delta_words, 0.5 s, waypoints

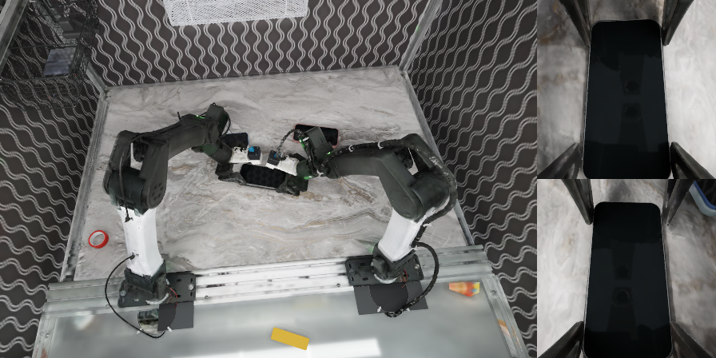R 24 834 427, -66 74 11, 18 1 98, 75. L -87 823 447, 57 81 -12, -18 -2 -98, 73. Camera 848, -2 89 46, 100 2 0

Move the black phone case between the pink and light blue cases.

R right 0 close 40 L down 1 tipaway 0 open 12
